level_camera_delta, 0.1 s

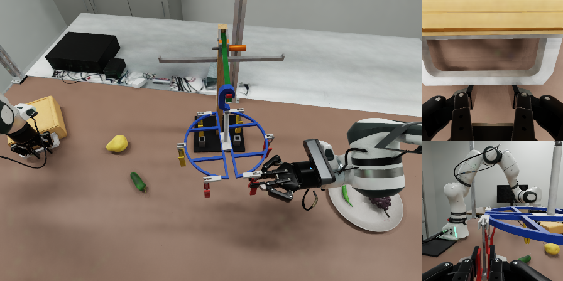R 114 571 260, -99 4 -12, -12 -2 99, 18. L -698 810 499, 3 100 -5, 87 -1 49, 45. Camera 839, 0 82 57, 100 0 0

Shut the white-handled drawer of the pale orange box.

R498504504500500500482 L500500500500500500501
